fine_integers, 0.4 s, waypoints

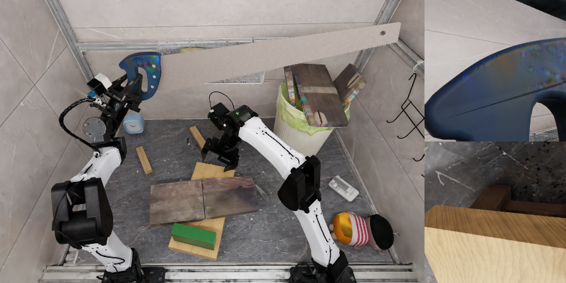R 342 38 182, -5 36 -93, -31 -89 -33, 83. L 439 266 490, 62 -51 59, -59 -80 -7, 27. Camera -134 34 876, 64 1 -77, 0 -100 -2
34200,3788,18189,-27500,4276,1507,8347,43859,26620,49007,11345,-4649,23040,2675

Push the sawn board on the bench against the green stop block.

29000,3483,17075,-29031,4817,2594,8452,43867,26621,48978,11340,-4649,23044,0
